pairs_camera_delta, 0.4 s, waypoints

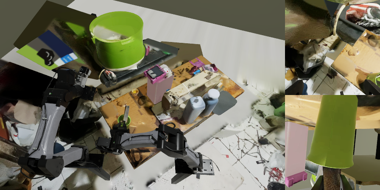R -114 164 935, 4 -52 85, -100 5 8, 24. L -284 -35 846, 17 -16 97, 94 32 -11, 92. Camera 993, 0 -56 -83

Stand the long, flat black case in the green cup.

R: position x=-1 y=+5 z=+6 rotation rx=-0.1 ry=-0.1 rz=+0.6 grip=-24 | L: position x=+1 y=+1 z=+1 rotation rx=+0.2 ry=-0.1 rz=-0.1
